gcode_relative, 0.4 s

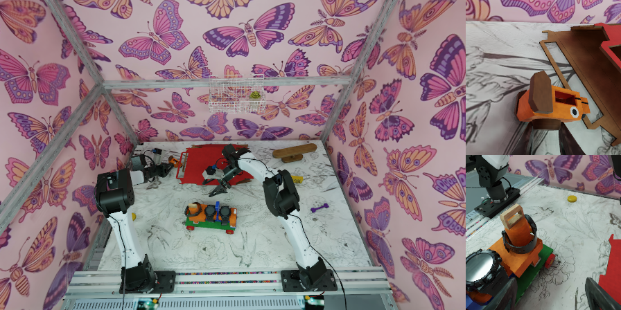R 338 87 131, -43 80 -42, 88 47 -1, 69. L 543 322 27, 68 -52 -51, -44 -85 29, 27. Camera -107 -27 906, 63 0 -77, -1 -100 -1

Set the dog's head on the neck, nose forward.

T1 G91 G1 X1.1 Y0.0 Z2.0 A0.0 B0.0 C0.0 S69.9
T2 G91 G1 X-8.4 Y7.7 Z14.6 A0.0 B0.0 C0.0 S20.1
